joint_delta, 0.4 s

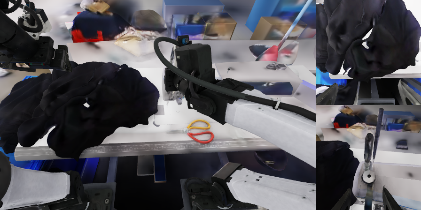R joints 32 60 43 -9 23 10, 328 -91 249, 91 11 -39, 12 -99 1, 45. L joints 11 78 98 -84 5 12, 278 262 310, 45 1 -89, -1 -100 -1, 92. Camera -80 -9 565, 64 -5 -76, -5 -100 2

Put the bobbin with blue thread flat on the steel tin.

R485496507510483486501
